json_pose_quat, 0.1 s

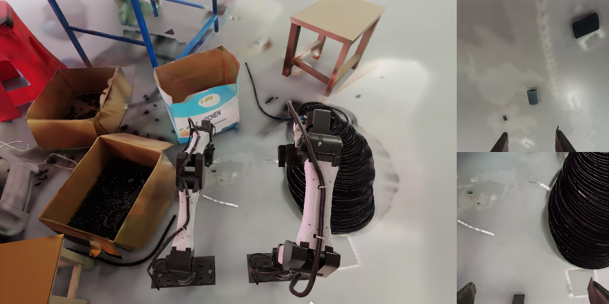R 274 -219 494, 47 -1 -88, -2 -100 0, 92. L 521 99 103, 3 1 -100, 99 -11 3, 37. Camera -149 1 1165, 56 -1 -83, -5 -100 -2
{"right": {"position": [0.274, -0.219, 0.494], "rotation": [0.003, 0.970, -0.010, 0.243], "gripper": 0.092}, "left": {"position": [0.521, 0.099, 0.103], "rotation": [0.009, 0.746, 0.666, 0.015], "gripper": 0.037}}

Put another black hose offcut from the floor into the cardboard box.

{"right": {"rotation": [0.003, 0.970, -0.010, 0.244]}, "left": {"position": [0.522, 0.079, 0.081], "rotation": [0.014, 0.708, 0.706, 0.005]}}
